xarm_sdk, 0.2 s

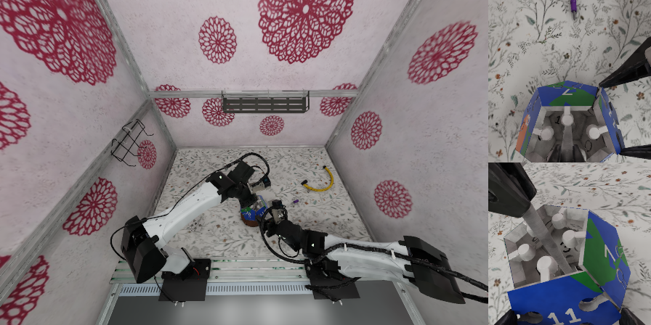R 190 -31 131, 71 54 -44, 47 -84 -28, 76. L 238 14 196, 17 -51 -84, -95 -32 0, 10. Camera -56 59 799, 64 0 -77, 0 -100 0
right.set_servo_cartesian([190.3, -31.2, 131.1, -147.3, -58.5, 0.3])
right.set_gripper_position(690)
left.set_servo_cartesian([238.4, 13.6, 196.5, 179.9, -32.4, -71.6])
left.set_gripper_position(87)

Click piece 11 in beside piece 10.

right.set_servo_cartesian([192.6, -29.6, 129.1, -147.3, -58.5, 0.3])
right.set_gripper_position(316)
left.set_servo_cartesian([228.9, 24.0, 177.1, 177.7, -27.9, -70.4])
left.set_gripper_position(0)
